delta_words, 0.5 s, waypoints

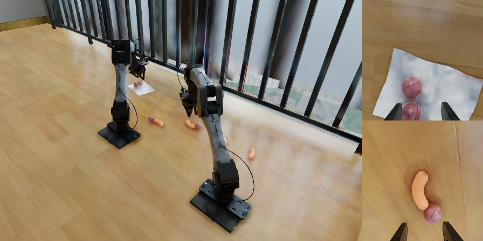R 69 710 1049, 1 100 -2, 85 1 53, 42. L -264 716 1497, 22 93 29, 83 -3 -55, 46. Camera 788, 1 58 81, 100 -1 0

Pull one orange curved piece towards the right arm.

R left 10 up 5 away 1 tipaway 1 ccw 2 open 1 L right 5 up 25 near 1 tipaway 2 ccw 1
